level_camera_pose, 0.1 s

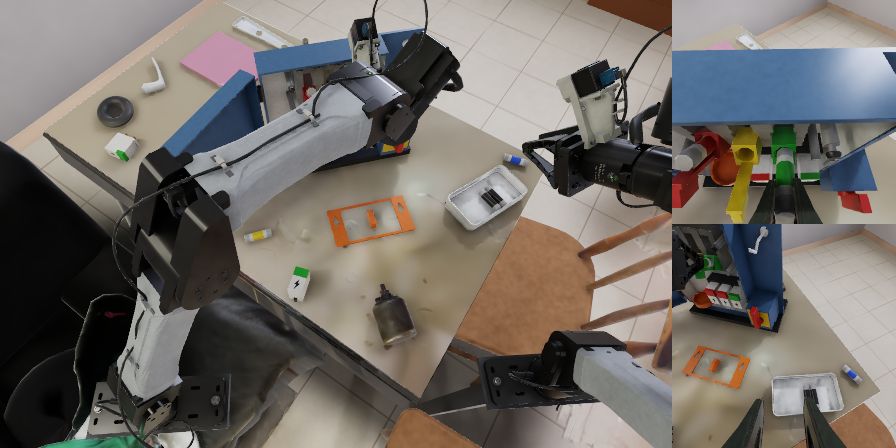R 294 442 362, -40 57 71, 87 0 49, 30. L 43 482 490, -20 57 80, 97 0 24, 14. Camera 693, 2 88 47, 100 -2 0
R574611341460557571587500549030 L511621372480557580597500524014

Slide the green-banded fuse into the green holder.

R573611341460557571587500549029 L510621374480557580597500524000
